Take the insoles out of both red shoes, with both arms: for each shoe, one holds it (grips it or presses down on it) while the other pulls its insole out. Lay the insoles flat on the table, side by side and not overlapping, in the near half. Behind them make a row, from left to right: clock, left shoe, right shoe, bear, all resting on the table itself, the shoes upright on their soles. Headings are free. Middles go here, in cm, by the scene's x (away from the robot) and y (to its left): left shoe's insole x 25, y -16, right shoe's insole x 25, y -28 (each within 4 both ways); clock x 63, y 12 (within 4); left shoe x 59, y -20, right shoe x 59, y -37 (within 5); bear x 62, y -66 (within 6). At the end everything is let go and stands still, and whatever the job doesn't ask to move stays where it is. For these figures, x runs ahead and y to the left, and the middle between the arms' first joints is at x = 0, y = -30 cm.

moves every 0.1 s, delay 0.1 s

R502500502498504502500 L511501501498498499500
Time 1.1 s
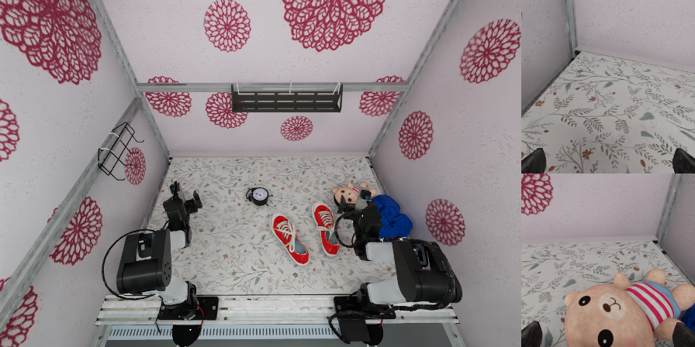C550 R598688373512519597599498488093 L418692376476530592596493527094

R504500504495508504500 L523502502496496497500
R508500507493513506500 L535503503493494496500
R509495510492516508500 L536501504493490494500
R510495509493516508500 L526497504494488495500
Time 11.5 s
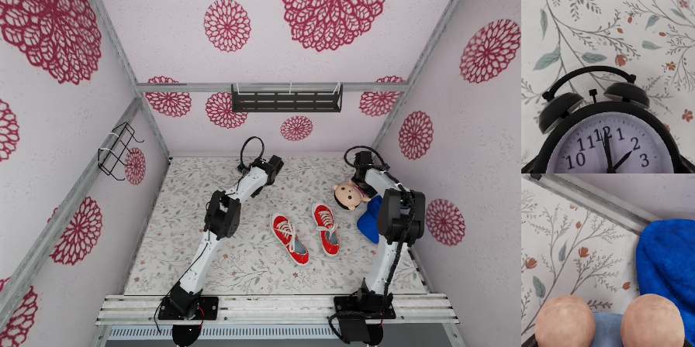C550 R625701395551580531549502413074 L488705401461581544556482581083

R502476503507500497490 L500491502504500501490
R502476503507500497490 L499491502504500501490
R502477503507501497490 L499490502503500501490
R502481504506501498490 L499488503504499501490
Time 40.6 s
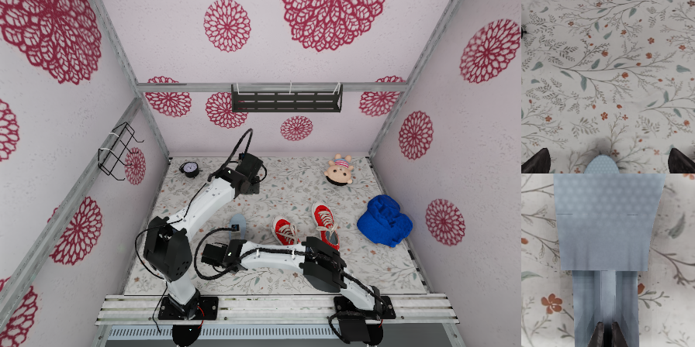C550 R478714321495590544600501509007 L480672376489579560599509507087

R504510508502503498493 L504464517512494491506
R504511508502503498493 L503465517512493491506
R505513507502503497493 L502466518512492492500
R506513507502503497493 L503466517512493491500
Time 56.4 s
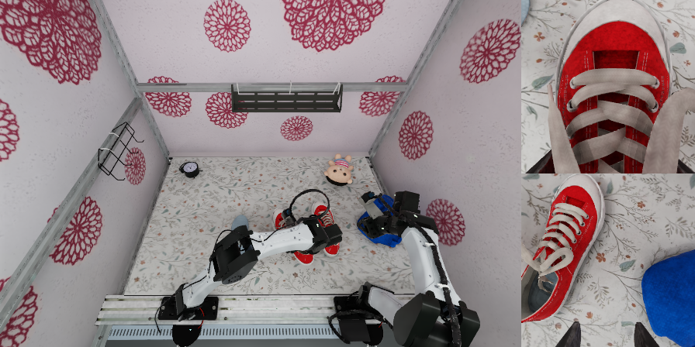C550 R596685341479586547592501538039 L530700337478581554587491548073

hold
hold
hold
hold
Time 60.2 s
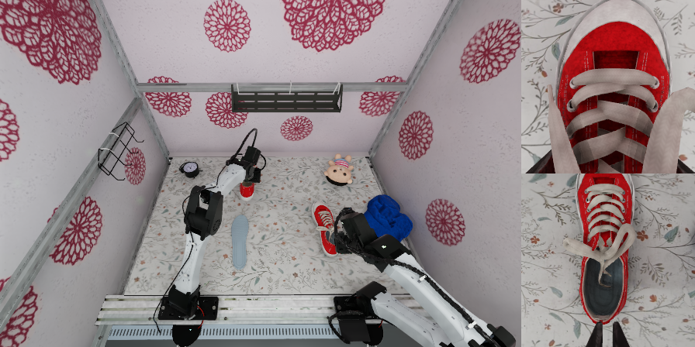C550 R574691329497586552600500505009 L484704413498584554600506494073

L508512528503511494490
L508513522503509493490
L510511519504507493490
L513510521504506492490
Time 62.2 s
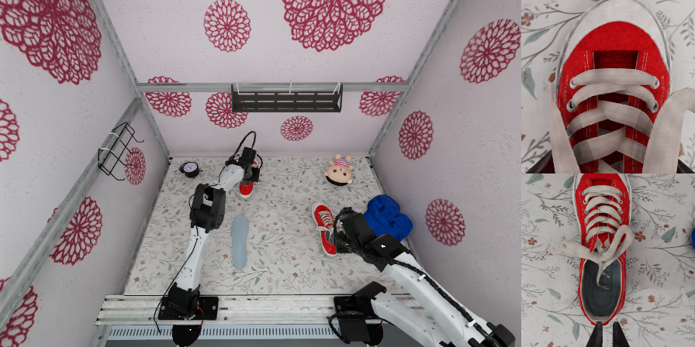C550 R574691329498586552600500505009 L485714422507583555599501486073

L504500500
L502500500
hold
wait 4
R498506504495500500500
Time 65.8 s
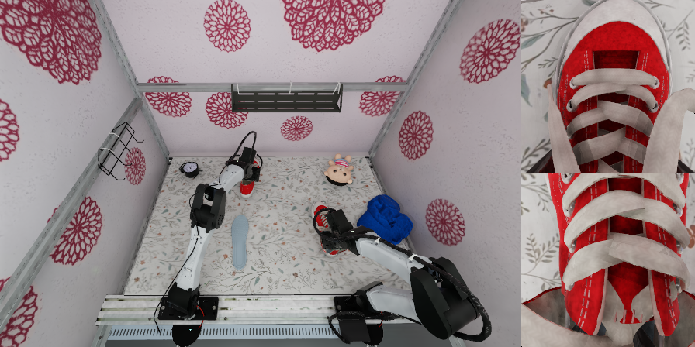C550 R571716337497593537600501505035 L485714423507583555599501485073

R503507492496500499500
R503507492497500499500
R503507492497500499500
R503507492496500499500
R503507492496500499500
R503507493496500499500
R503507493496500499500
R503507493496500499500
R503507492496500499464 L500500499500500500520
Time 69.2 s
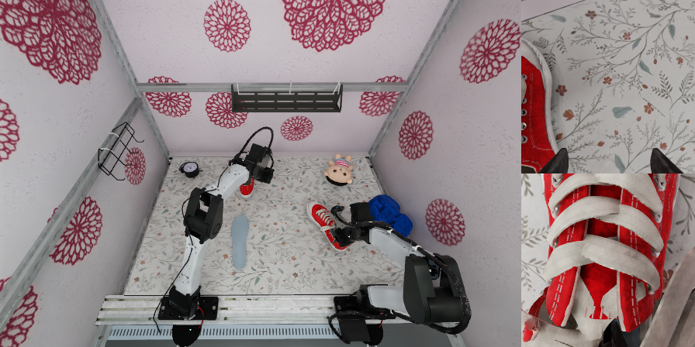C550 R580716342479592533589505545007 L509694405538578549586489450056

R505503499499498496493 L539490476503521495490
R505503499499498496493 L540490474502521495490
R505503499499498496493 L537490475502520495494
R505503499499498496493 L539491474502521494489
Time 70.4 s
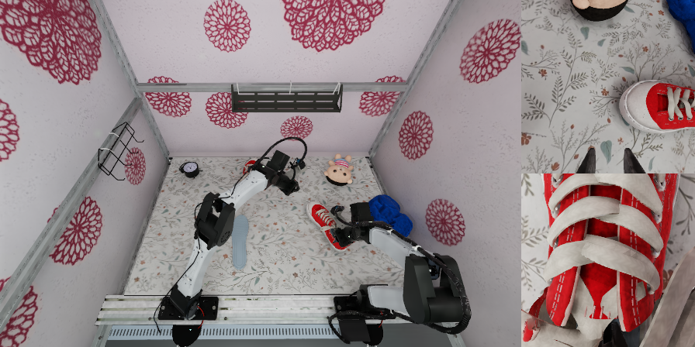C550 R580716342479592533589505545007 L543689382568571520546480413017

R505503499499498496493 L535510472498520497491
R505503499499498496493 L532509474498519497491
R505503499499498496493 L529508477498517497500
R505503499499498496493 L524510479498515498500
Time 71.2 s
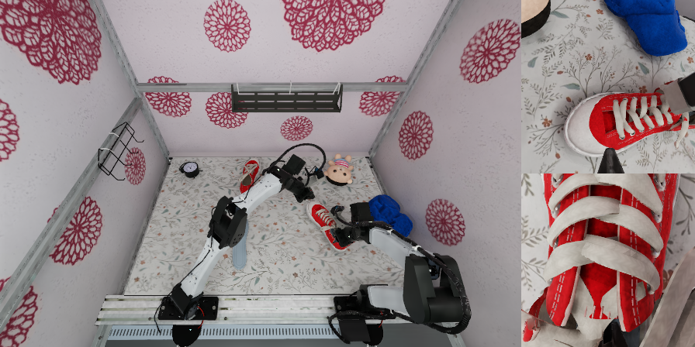C550 R580716342479592533589505545007 L557690372574568501523477405000

R505503499499498496493 L512511489498508499500
R505503499499498496493 L512511489498508499500
R505503499499498496493 L511511488498508500500
R505503499499498496493 L511510489498508500500
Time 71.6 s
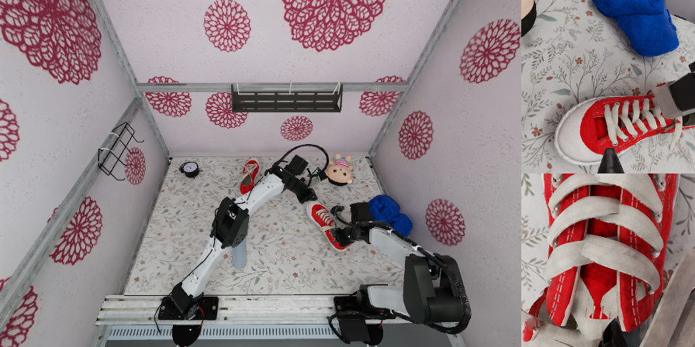C550 R580716342479592533589505545007 L560690370574567497518476405000

R505503499499498496493 L508510491499507500500
R505503499499498496493 L505511492498505500500
R505503499499498496493 L503512493498504500500
R505503499499498496493 L502512495498504500500
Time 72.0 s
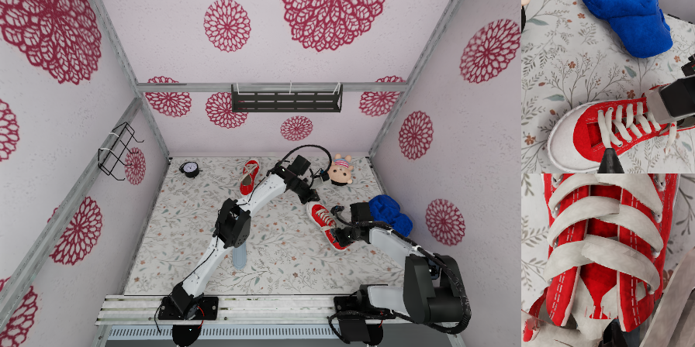C550 R580716342479592533589505545007 L562689369574567495515476404000

R505503499499498496493 L502512495498504500500
R505503499499498496493 L502512495498504500500
R505503499499498496493 L502512496498503501500
R505503499499498496493 L501510497
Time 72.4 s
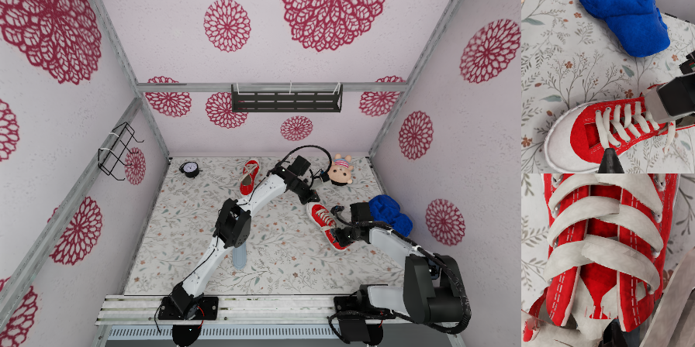C550 R580716342479592533589505545007 L562691368574566493513475404000

R505503499499498496493 L501504498
R505503499499498496493 L502497499
R505503499499498496493 L502493501
R505503499499498496493 L501494501
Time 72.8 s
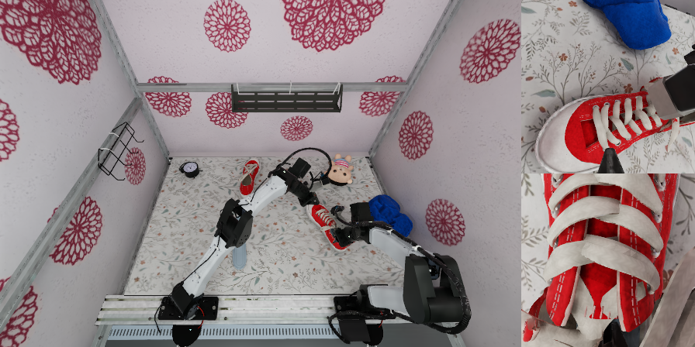C550 R580716342479592533589505545007 L562693368574567491512474404000

R505503499499498496493 L500498501
R505503499499498496493
R505503499499498496493
R505503499499498496493 L503513498502500499500
R505503499499498496493 L506523496503501498500
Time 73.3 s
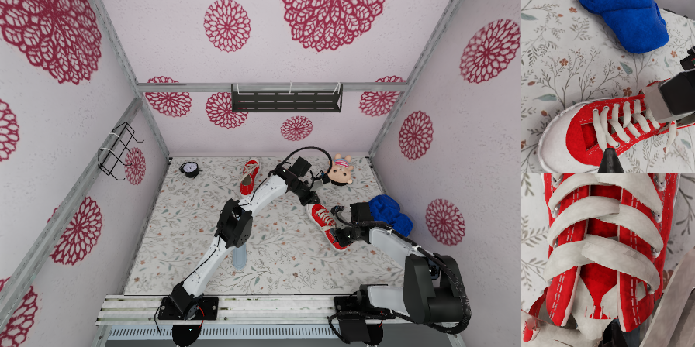C550 R580716342479592533589505545007 L562693368574567492512475404000

R505503499499498496493 L506521496503501498500
R505503499499498496493 L509508499506501496500
R505503499499498496493 L511498505508501494500
R505503499499498496493 L509501505507500495500
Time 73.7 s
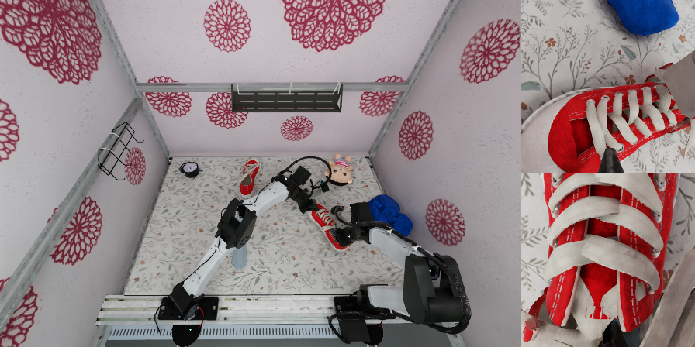C550 R580716342479592533589505545007 L564704365573567489510474404000

R505503499499498496493 L506503505506500496500
R505503499499498496493 L505504504505500497500
R505503499499498496493 L504505504504499498500
R505503499499498496493 L504505503503499498500
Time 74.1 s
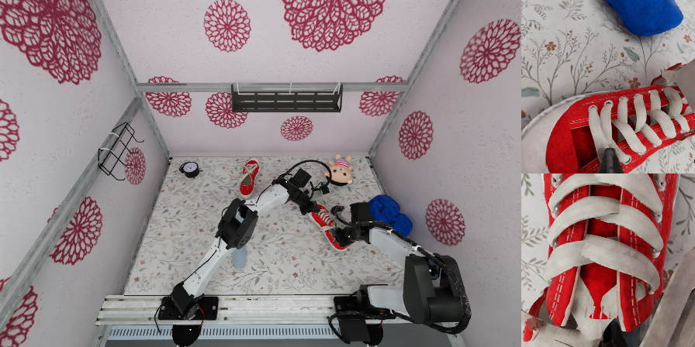C550 R580716342479592533589505545007 L565706365575566491509476403000

R505503499499498496493 L502505503
R505503499499498496493 L502507502
R505503499499498496493 L501510502
R505503499499498496493 L501512501
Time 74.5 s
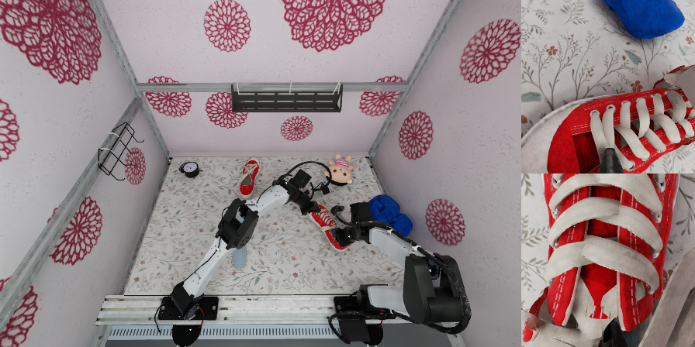C550 R580716342479592533589505545007 L566706366576565492508478403000

R505503499499498496493 L501512501
R505503499499498496493 L500512500
R505503499499498497493 L499512499
R505503499499498497493 L499512500
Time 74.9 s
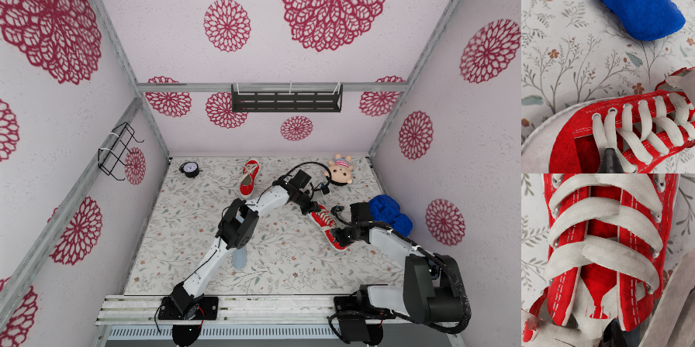C550 R580716342479592533589505545007 L566706366576564492508478403000

R505503499499498497493 L499512499
R505503499499498497493 L499512499
R505503499499498497493 L498512499
R505503499499498497493 L497511499499499503500
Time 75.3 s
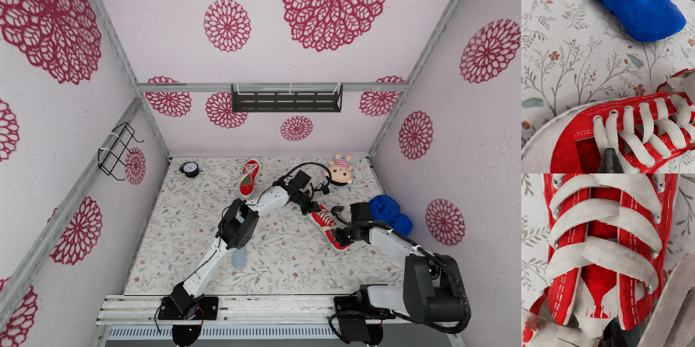C550 R580716342479592533589504545007 L567707367577563493508480402000

R505503499499498497493 L497510498498499503500
R505503499499498497493 L497510498498499503500
R504503499499498497493 L497510498498499503500
R505503499499498497493 L497510498498499503500
R505503499499498497493 L497509498498499503500
R504503499499498497493 L497509498498500503500
R504503499499498497493 L497508498498500503500
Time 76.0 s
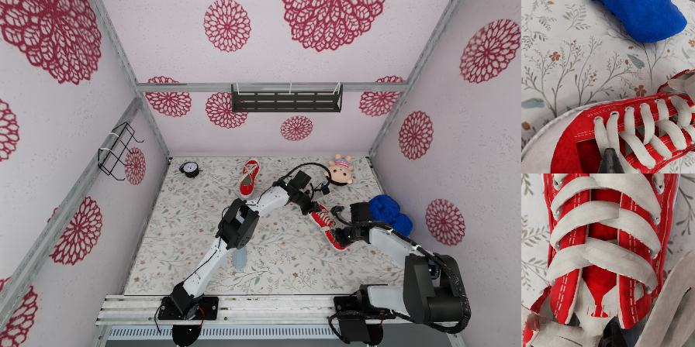C550 R580716342479592533589504545007 L567707367577563493508479403000

R504503499499498497493 L498508498
R504503499499498497493 L498507498
R504503499499498497493 L498507499
R504503499499498497493 L498506499
R504503499499498497493 L498506499
R504503499499498497493 L498506498
R504503499499498497493 L498506498
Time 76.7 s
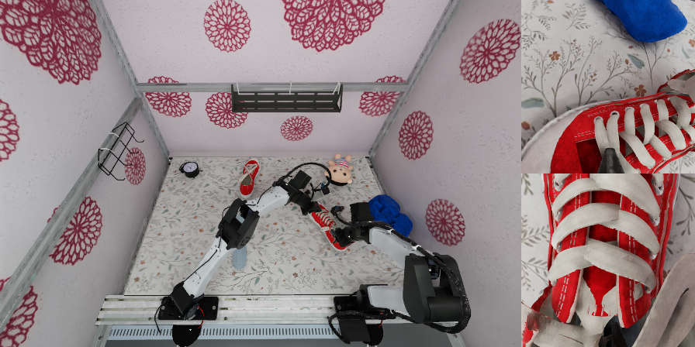C550 R580716342479592533589504545007 L567707367577563493508479403000

R504503499499498497493 L498506498
R504503499499498497493 L498506499
R504502499499498497493 L498506498
R504503499499498497493 L498506499
R504498499496500495493 L498507498
R503494500493502494493 L498509499
R502486501490504491493 L498510498
R501479501487507490493 L498511498
R502474500487507491493 L498511498
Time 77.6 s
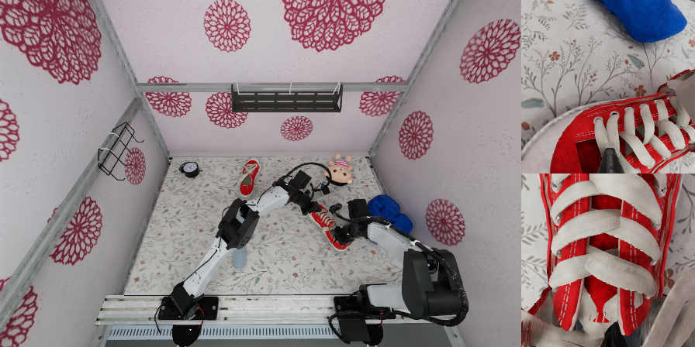C550 R580714342485596525589502545007 L567707367577563493508479403000

R503471498487507492493 L498511498
R504472494491506495493 L498511499
R506473493495505496493 L498511499
R508477489497505497493 L498511499
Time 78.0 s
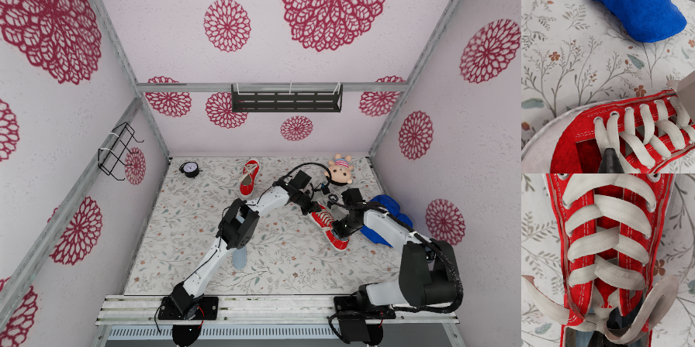C550 R580708342491598515590502543007 L567707367577563493508479403000

R509477486499504498493 L498511499
R509476484500503499493 L497511499
R510475482500503499493 L497511499
R513474474501503500493 L497512499
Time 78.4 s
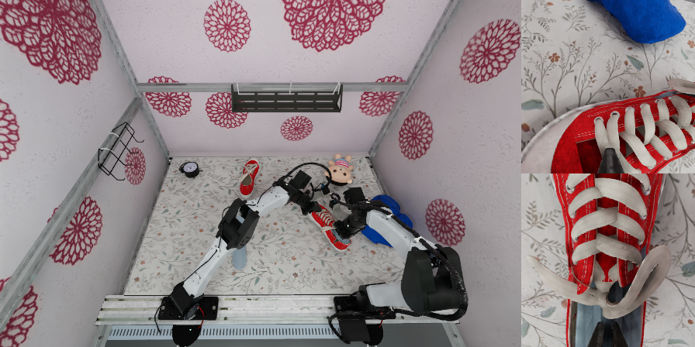C550 R581704339492599515591501542007 L567707366578563492507479402000

R516473467502502500493 L496512499499499503500
R519473459505502502493 L494513501499498503500
R518474454508501504493 L492512503499498504500
R517476455511500505493 L493509504500498503500
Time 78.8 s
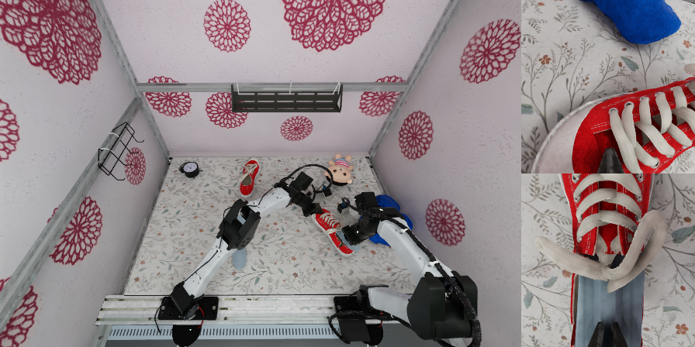C550 R587699329491598519592501539007 L569707364578562491505478402000

R510481470509499504493 L492509505500498504500
R507478478511498505493 L492509505500497503500
R505474484513497505493 L492509505500497503500
R504472484514498506493 L492509505500497503500
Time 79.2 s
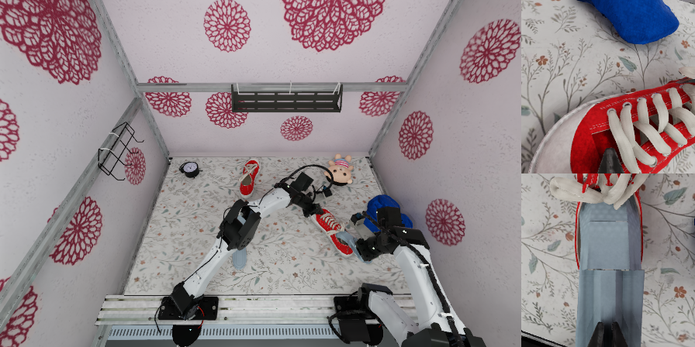C550 R591694319487595527593502537007 L569707364578562490505478402000

R502472486515497505493 L492509506500497504500
R498479494511495504493 L491509506500497504500
R496478499510495504493 L491509506500497504500
R494475504511495503493 L491509506500497504500
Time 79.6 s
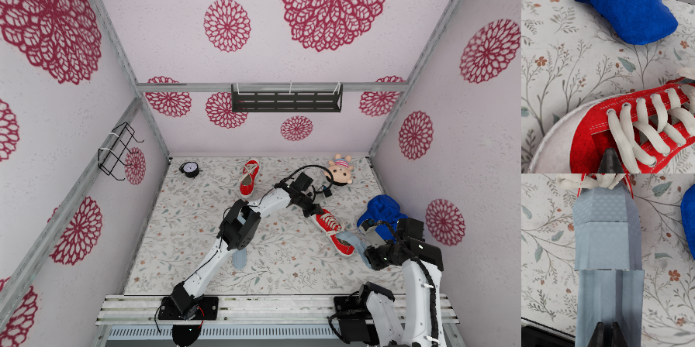C550 R593690313485593534593502537007 L569707364578562490505478402000

R495472505512496503493 L491509506500497504500
R494472505512496503493 L491509506500497504500
R495474504511497503493 L491509506500497504500
R494475504511497503493 L491509506500497504500
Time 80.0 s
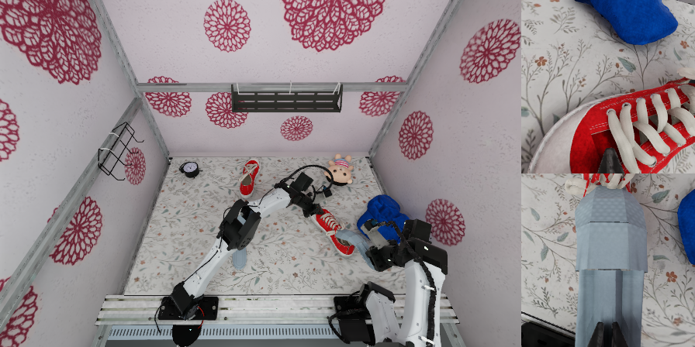C550 R594687313483591537593502537007 L569707364578562490505478402000

R494474504511497503493 L491509506500497504500
R494475505511497503493 L491509506500497504500
R494478505510497502493 L491509506500497504500
R494482506509497502493 L491509506500497504500
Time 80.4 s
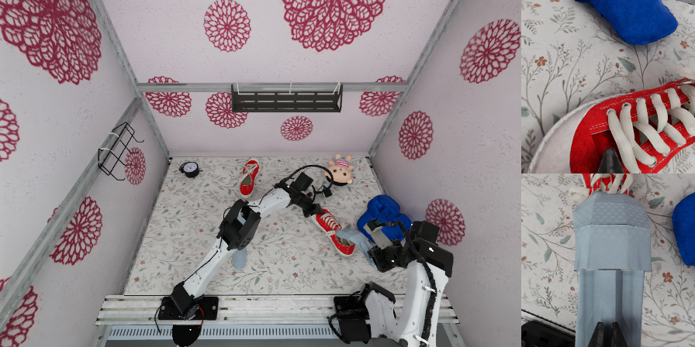C550 R594684313482590540593502538007 L569707364578562490505478402000

R493483506508498502493 L491509506500497504500
R493484506508498502493 L491509506500497504500
R493484506508498502493 L491509506500497504500
R494486506507499502493 L491509506500497504500
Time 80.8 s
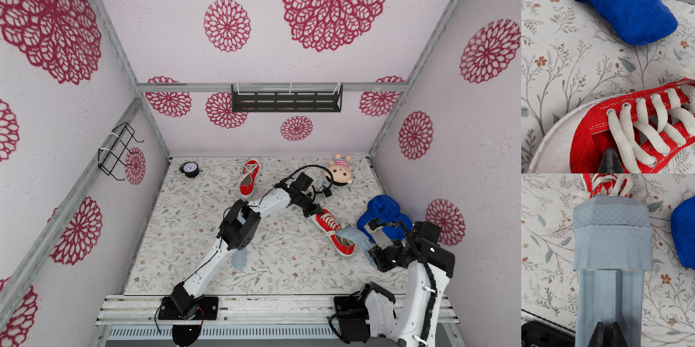C550 R594682313481588543592501539007 L569707364578562490505478402000

R496491504505499502493 L491509506500497504500
R498496502503500501493 L491509506500497504500
L491509506500497504500
R502501499 L491509506500497504500
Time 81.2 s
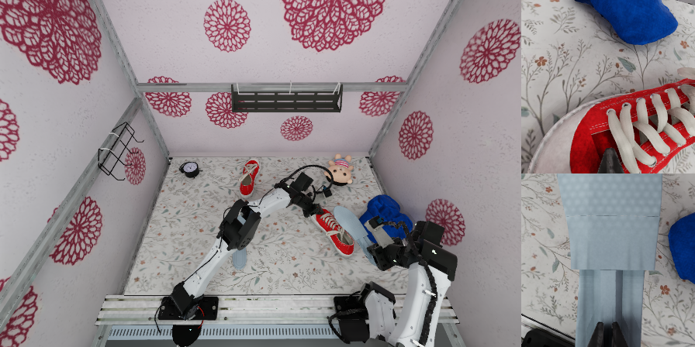C550 R592679314478586547591501540007 L569707364578562490505478402000

R502502499 L491509506500497504500
R502502499 L491509506500497504500
R502502499 L491509506500497504500
R502502499 L491509506500497504500
R502502499 L491509506500497504500
R502502499 L491509506500497504500
R501502499 L491509506500497504500
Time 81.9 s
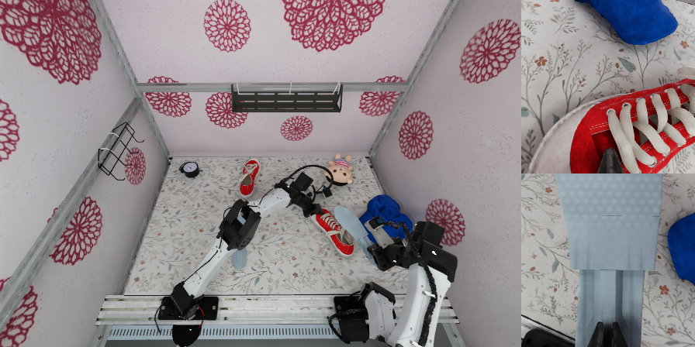C550 R592679314479586547592500540007 L569707364578562490505478402000

R501502499 L491509506500497504500
L491509506500497504500
L491509506500497504500
L491509506500497504500
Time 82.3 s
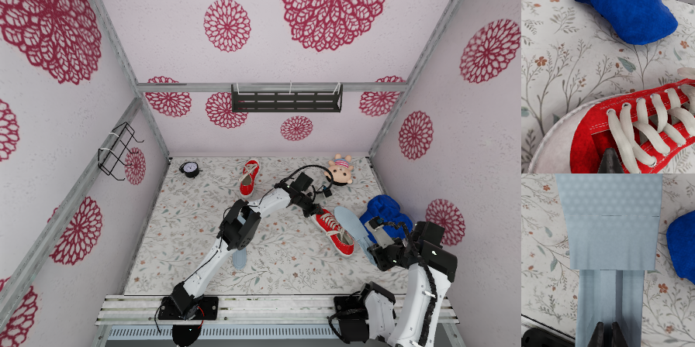C550 R593679314480586547592500540007 L569707364578562490505478402000

L491499506501497503500
L491489506502497502500
L491474506503497500500
L492460506504497498500
L492457507505497497500
L486445509506495496514
L480432510507494494508
L479425512508494493505
